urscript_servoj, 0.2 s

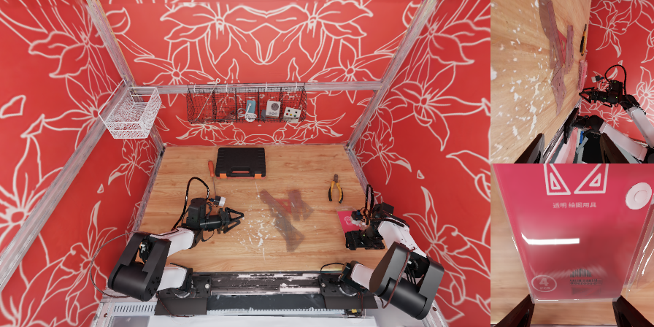R joints -32 70 33 -53 0 -33, 136 -392 35, 3 -1 -100, 0 -100 1, 80. L joints -16 77 16 28 55 -63, 225 98 109, 25 -92 -30, 9 -29 95, 55. Camera -131 61 897, 64 1 -77, -1 -100 -2
servoj([-0.5628, 1.2186, 0.5749, -0.9174, 0.0086, -0.5729]) # right
rq_move(37) # right
servoj([-0.2739, 1.3440, 0.2813, 0.4859, 0.9588, -1.0931]) # left
rq_move(105) # left

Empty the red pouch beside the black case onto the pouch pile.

servoj([-0.5541, 1.2046, 0.5652, -0.9071, 0.0010, -0.5495]) # right
rq_move(54) # right
rq_move(106) # left
